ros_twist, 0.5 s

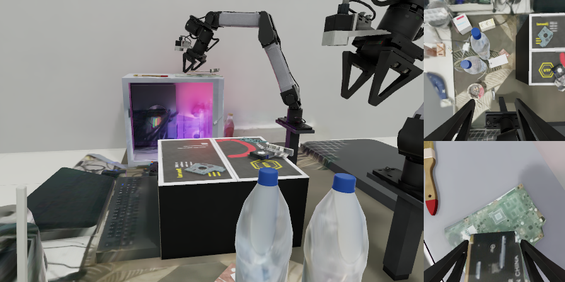R 419 -576 442, 43 -26 -87, -50 -87 1, 85. L 213 363 447, 41 -1 -91, -1 -100 1, 69. Camera 543 806 507, -16 -94 -29, -99 16 1

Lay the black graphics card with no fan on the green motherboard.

right_twist: {linear: {x: -0.002, y: 0.002, z: -0.006}, angular: {x: 0.00, y: 0.01, z: 0.00}}
right_gripper: {position: 0.043}
left_twist: {linear: {x: 0.000, y: 0.000, z: 0.000}, angular: {x: 0.00, y: 0.00, z: 0.00}}
left_gripper: {position: 0.069}
